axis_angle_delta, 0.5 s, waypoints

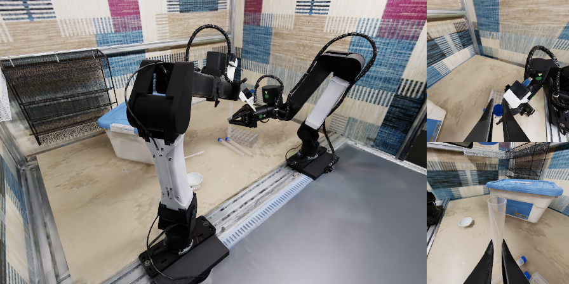R 248 -111 145, 45 88 -15, 89 -46 -1, 13. L 245 -107 273, 39 -85 -35, -91 -42 0, 14. Camera -327 460 564, 65 -54 -54, -64 -77 0

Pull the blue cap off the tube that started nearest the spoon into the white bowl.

right position: 6.9 -10.4 0.4; rotation: -0.05 0.02 -1.00 8.5; gripper: 0.0
left position: -3.6 13.2 -8.0; rotation: 0.73 0.56 0.39 33.5; gripper: 0.0
